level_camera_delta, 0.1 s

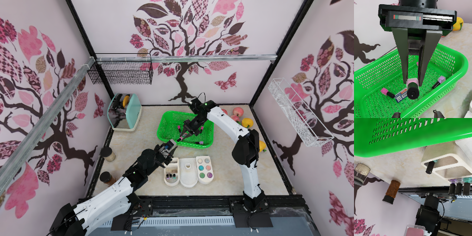R 25 689 441, -64 72 -28, 67 34 -66, 17. L -26 664 372, 63 20 75, 71 26 -66, 29. Camera 887, -1 76 64, 100 1 0

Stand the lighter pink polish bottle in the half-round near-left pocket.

R504485494499502503485 L501495502504499495501
